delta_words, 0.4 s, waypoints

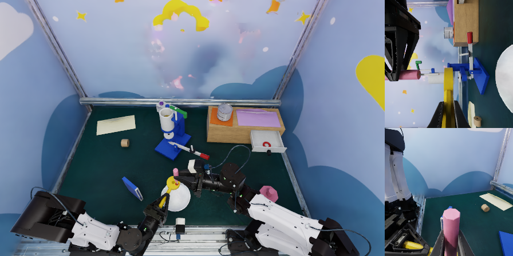R -36 618 292, -98 2 19, 19 1 98, 16. L -81 705 247, 43 -1 90, -1 100 1, 13. Camera 880, 2 77 63, 100 -2 0

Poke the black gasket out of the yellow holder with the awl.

R left 1 down 2 away 3 cw 1 close 16 L right 0 close 13
